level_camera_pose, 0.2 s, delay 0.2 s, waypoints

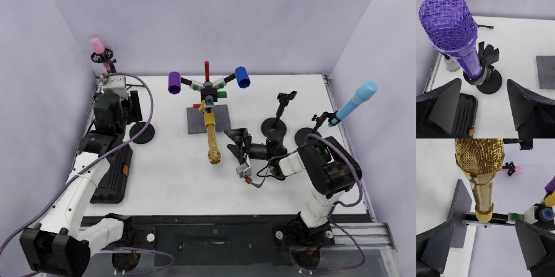R 67 832 485, -96 18 22, -16 -98 10, 88. L -283 655 515, -15 34 93, 99 6 14, 69. Camera 948, -1 86 51, 100 1 0
R517708371404518522484402510088 L429664379485534593599506514069

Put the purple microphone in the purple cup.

R517708371404517521485402511088 L429665380450532580586506551070
